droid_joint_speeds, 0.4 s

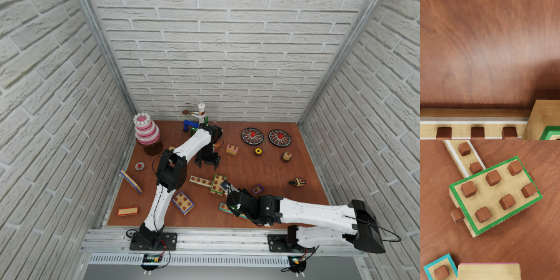R joints 74 71 47 -32 28 16, 165 -36 130, 58 33 -74, 68 -70 22, 30. L joints -32 131 120 -88 7 -19, 334 73 81, -21 -1 -98, -20 -98 6, 76. Camera -115 67 889, 62 0 -79, 1 -100 1

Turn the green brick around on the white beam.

[-0.04, 0.08, 0.11, -0.12, -0.06, -0.34, 1.00, 0.28, -0.16, -0.25, 0.16, -0.05, 0.27, 0.12]
